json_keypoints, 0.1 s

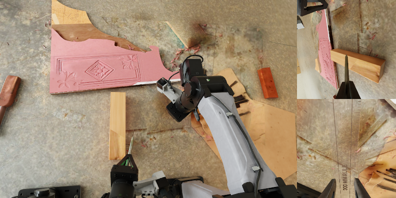R 281 -212 124, 1 0 -100, 63 -77 0, 30. L 122 -37 179, 69 -18 -70, -71 1 -70, 7. Camera 152 -24 712, 28 -14 -95, -4 -99 14
{"right": {"points": [279.8, -212.4, 243.8, 264.7, -192.6, 123.7, 296.7, -231.6, 123.9]}, "left": {"points": [39.6, -15.0, 263.2, 112.4, -37.1, 169.5, 131.7, -37.3, 188.4]}}

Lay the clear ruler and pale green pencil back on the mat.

{"right": {"points": [275.8, -286.3, 232.3, 269.3, -269.5, 112.4, 281.6, -302.7, 112.3]}, "left": {"points": [44.5, -24.1, 263.2, 118.5, -47.7, 171.2, 133.0, -47.7, 185.0]}}
